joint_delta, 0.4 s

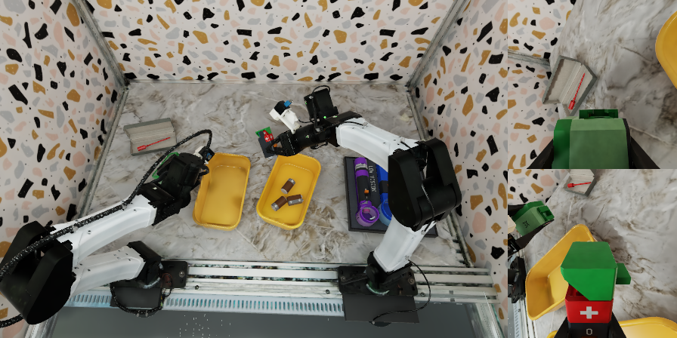R joints 24 103 71 -25 -45 -3, 338 -24 142, 7 80 -60, 68 -47 -56, 27. L joints -33 63 26 -7 -41 29, 290 248 120, 80 26 -54, -31 -59 -75, 55. Camera -136 0 842, 50 3 -87, 3 -100 -2

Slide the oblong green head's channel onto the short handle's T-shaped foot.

R487544579325493818487 L371617620564473849487
